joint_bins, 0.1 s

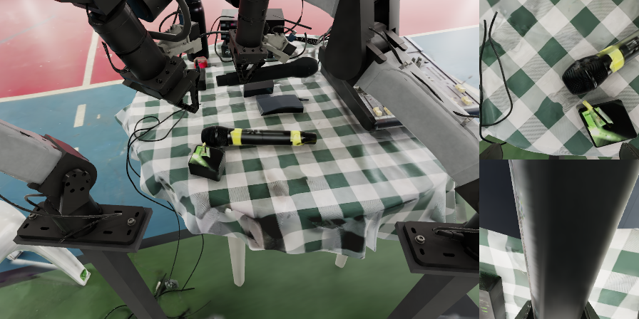R joints 43 157 165 -86 -4 114, 390 74 89, 11 19 -98, -93 -33 -17, 34. L joints -34 60 46 -52 -2 -4, 201 180 134, 36 -20 -91, -50 -87 0, 89. Camera -252 0 412, 72 11 -68, 10 -99 -5

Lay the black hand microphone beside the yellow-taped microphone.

126 117 108 132 123 106 23 128 128 128 128 128 128 250
